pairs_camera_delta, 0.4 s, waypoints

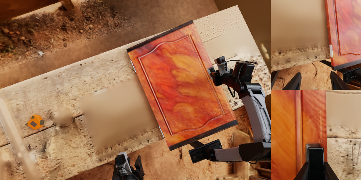R 450 -96 846, -14 -38 91, 93 -37 -1, 27. L -8 323 692, 19 -49 85, 89 -28 -35, 53. Camera 917, 6 -4 -100

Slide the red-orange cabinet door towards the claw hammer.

R: position x=+0 y=+0 z=+2 rotation rx=-0.1 ry=-0.1 rz=+0.0 grip=-27 | L: position x=+39 y=+1 z=+22 rotation rx=+5.8 ry=+2.1 rz=-6.3 grip=-8
